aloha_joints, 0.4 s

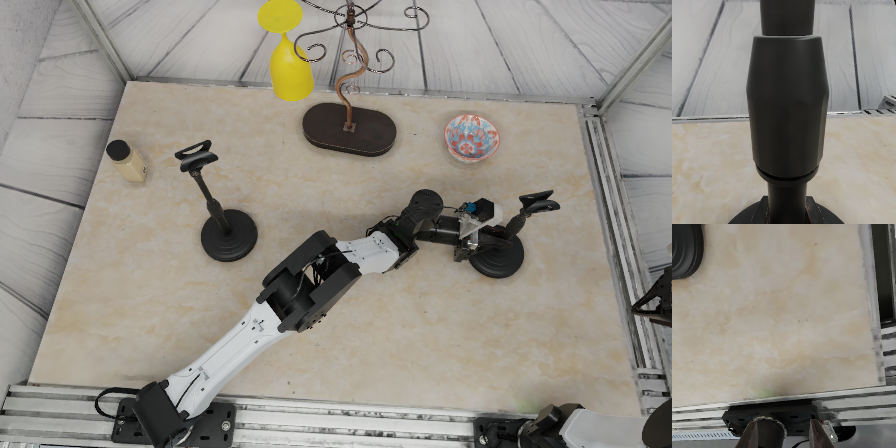R joints -40 87 80 -90 -9 -22, 190 -433 186, 3 20 -98, -33 -92 -20, 29. L joints -48 164 116 49 48 -2, 353 -276 65, -11 -99 0, -99 11 2, 16. Camera 15 41 829, 42 1 -91, 5 -100 1
[-0.842, 2.864, 2.019, 0.859, 0.837, -0.043, 0.17, -0.705, 1.514, 1.398, -1.573, -0.161, -0.386, 0.31]

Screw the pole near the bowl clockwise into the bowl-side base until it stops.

[-0.844, 2.846, 2.058, 0.769, 0.825, -0.026, 0.50, -0.705, 1.514, 1.398, -1.573, -0.161, -0.386, 0.30]
